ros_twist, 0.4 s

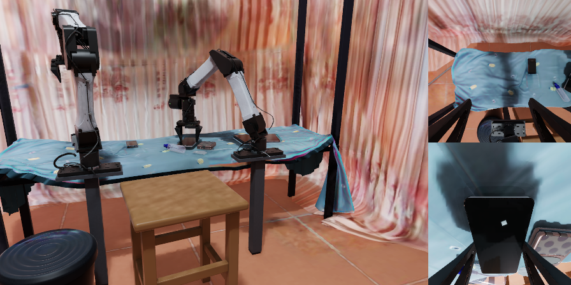R 296 -101 26, -1 0 -100, -47 -88 0, 74. L 276 372 316, 49 2 -87, 1 -100 -2, 95. Camera -1072 228 367, 92 -31 -25, -32 -95 0

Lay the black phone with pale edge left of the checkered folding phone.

right_twist: {linear: {x: -0.001, y: 0.001, z: -0.006}, angular: {x: 0.00, y: 0.00, z: 0.00}}
right_gripper: {position: 0.055}
left_twist: {linear: {x: 0.000, y: 0.000, z: 0.000}, angular: {x: 0.00, y: 0.00, z: 0.00}}
left_gripper: {position: 0.095}
